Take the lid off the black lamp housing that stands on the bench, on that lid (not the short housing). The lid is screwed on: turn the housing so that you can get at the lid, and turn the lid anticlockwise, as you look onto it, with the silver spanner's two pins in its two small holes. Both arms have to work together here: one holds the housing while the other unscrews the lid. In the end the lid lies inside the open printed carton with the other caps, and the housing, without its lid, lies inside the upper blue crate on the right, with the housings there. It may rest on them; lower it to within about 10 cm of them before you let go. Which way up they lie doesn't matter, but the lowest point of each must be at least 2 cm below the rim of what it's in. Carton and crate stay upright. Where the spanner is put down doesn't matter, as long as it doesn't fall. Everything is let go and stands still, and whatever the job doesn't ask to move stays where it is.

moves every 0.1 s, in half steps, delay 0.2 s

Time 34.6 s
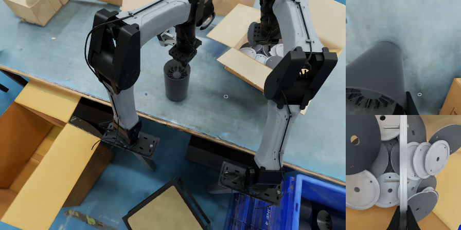C567 R591636380541590513589463475009 L511643364502600500564499577004

R499504503
R498504501
hold
hold
hold
hold
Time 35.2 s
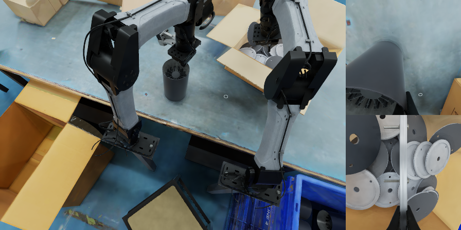C567 R591637380541590513589463475009 L510642363502600501564498577004

hold
hold
hold
hold
R490476484503492503493 L503500501500500500536
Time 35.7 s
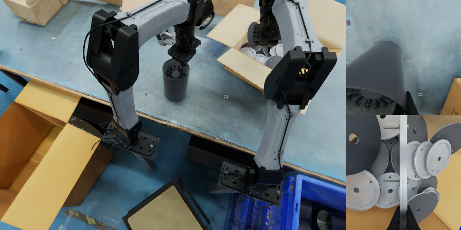C567 R591637380541590513589463475009 L510642363502600501564498577004

R481456470506486506493 L503500501500500500536
R469434452510480509493 L503502503499500498524
R459404447519474513493 L504510505
R450394445524472515493 L505514502
R461420465521478512493 L505514502
